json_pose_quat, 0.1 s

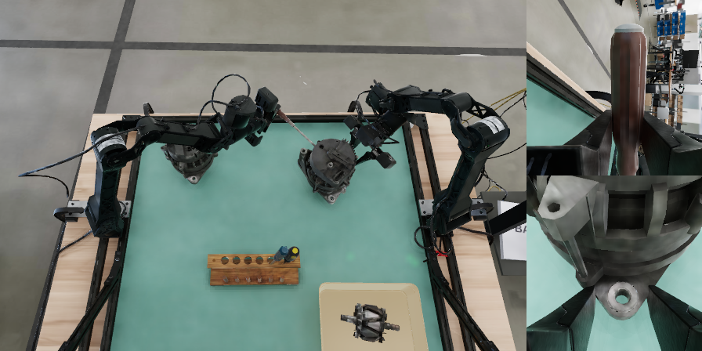R 199 -230 64, -40 62 -67, 84 54 0, 34. L 318 -8 147, 65 -67 -35, 19 -30 93, 18. Camera -296 17 1026, 42 1 -91, 0 -100 -1
{"right": {"position": [0.199, -0.230, 0.064], "rotation": [0.355, -0.441, -0.801, -0.194], "gripper": 0.034}, "left": {"position": [0.318, -0.008, 0.147], "rotation": [0.521, 0.772, 0.281, 0.231], "gripper": 0.018}}

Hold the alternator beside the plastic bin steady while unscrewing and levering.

{"right": {"gripper": 0.000}, "left": {"rotation": [0.530, 0.767, 0.291, 0.215], "gripper": 0.000}}
